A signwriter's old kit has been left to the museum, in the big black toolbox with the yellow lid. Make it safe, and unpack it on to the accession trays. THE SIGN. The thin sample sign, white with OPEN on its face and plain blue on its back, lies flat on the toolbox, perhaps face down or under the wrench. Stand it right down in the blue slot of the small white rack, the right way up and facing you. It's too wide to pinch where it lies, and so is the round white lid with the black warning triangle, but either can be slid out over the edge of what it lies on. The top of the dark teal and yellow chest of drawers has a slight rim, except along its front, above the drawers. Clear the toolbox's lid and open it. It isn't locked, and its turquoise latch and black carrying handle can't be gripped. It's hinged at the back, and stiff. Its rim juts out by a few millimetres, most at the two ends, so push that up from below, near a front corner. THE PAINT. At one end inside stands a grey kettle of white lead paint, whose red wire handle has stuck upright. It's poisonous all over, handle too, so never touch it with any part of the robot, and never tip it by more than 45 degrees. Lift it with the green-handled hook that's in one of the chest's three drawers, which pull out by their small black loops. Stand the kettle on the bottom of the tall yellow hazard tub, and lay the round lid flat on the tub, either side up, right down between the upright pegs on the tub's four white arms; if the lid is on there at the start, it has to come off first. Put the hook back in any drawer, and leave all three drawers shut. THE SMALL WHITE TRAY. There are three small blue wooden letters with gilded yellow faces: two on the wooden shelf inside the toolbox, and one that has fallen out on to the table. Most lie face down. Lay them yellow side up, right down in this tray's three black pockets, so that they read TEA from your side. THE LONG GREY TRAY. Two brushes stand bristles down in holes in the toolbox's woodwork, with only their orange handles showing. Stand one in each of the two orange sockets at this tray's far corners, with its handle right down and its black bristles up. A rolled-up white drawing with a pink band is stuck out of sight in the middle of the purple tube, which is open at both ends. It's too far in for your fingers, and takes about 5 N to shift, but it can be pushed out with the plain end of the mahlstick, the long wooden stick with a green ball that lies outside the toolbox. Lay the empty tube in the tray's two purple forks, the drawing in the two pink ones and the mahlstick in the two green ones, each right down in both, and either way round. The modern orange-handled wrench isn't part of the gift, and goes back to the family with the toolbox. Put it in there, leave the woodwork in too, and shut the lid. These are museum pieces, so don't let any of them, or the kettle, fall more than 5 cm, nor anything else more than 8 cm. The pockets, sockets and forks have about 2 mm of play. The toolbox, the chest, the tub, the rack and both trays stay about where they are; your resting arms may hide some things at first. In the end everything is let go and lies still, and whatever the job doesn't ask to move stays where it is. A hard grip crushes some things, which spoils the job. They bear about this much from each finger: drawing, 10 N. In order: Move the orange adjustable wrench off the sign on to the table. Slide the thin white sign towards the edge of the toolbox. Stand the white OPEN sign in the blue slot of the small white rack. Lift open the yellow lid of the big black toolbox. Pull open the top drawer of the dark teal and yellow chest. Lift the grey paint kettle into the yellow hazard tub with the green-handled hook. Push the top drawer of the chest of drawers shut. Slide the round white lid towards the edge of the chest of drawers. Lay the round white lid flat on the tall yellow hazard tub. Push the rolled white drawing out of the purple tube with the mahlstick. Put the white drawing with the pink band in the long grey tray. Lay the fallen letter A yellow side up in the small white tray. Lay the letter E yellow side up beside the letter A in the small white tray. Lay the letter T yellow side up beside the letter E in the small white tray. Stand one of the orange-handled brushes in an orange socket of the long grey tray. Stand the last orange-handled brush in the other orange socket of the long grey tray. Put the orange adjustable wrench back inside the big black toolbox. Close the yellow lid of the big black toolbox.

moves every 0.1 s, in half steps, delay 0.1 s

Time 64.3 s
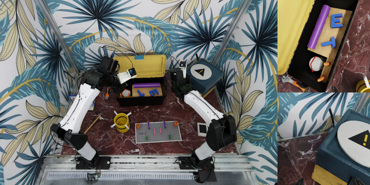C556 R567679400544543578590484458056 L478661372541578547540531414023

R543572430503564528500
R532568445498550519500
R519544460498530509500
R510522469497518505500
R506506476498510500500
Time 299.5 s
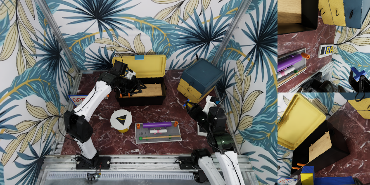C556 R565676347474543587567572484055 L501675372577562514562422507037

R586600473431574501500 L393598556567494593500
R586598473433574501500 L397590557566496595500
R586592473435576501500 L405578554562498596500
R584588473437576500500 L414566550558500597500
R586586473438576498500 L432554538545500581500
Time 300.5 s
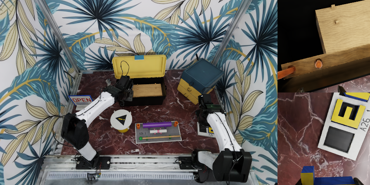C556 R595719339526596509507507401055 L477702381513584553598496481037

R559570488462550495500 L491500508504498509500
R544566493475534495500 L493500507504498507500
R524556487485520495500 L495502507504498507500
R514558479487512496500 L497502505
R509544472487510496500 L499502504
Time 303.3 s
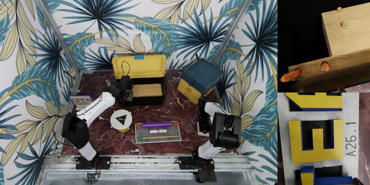C556 R602738335526594480482484403055 L476702382509583555598501482037

R493502518
R491500518
R490498522
R489498525506498501500
R485498529507498503500
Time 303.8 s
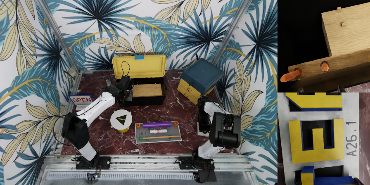C556 R602738336527594479480484403055 L476702382509583555598501482037

R487498527507498503500
R489498525507498503500
R490498522507498503500
R490498522507498505500
R490498522507498505500
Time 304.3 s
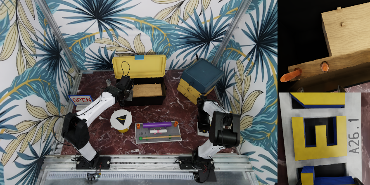C556 R601738337528594479481484403055 L476702382509583555598501482037

R491498518507498503500
R494498513505498503500
R496498513
R498498513
R498500511
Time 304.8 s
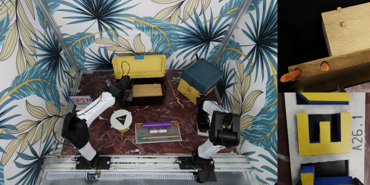C556 R601738338527594480481485403055 L476702382509583555598501482037

R497502507
R497502505
R499502504
R499502504
R499502504
hold
R500500502502500500518
R500500502502500500518
R501502504502500500513
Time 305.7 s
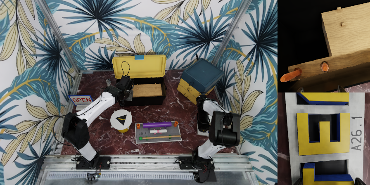C556 R600738338526594480481484403071 L476702382509583555598501482037

R501502506
R503502505
R503502505
R503500504
hold
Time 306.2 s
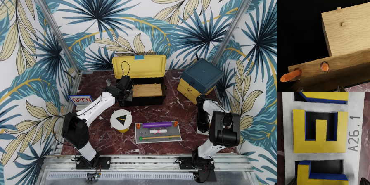C556 R600738338525595481481485403072 L476702382509583555598501482037

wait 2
R503494495
R503488493
R503482493
R503478493
R500468492498500498500
R502460489
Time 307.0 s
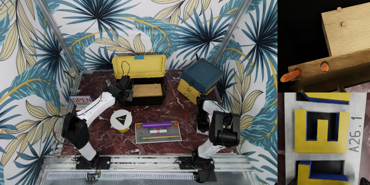C556 R600738339526595482481487403072 L476702382509583555598501482037

R497448482492502500500
R491440465484502501500
R486430472486502501500
R482424483492500500500
R486440480492502500500
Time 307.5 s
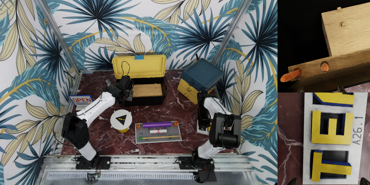C556 R599728344526596487483491402072 L476702382509583555598501482037

R490462471488502500500
R496480458484504501500
R498486458484504501500
R499486462486504501500
R499486464488504500500
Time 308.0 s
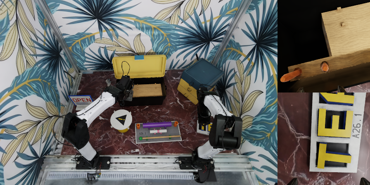C556 R598725345526596487483491402072 L476702382509583555598501482037

R500486467488502500500
R499488476492502500500
R500492482494500499500
R500496490
R501500496
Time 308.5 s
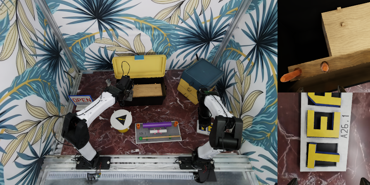C556 R598723341526595483482487402072 L476702382509583555598501482037

hold
hold
hold
R504516507511508506506
R503528514523518512506
R504540509528524517500
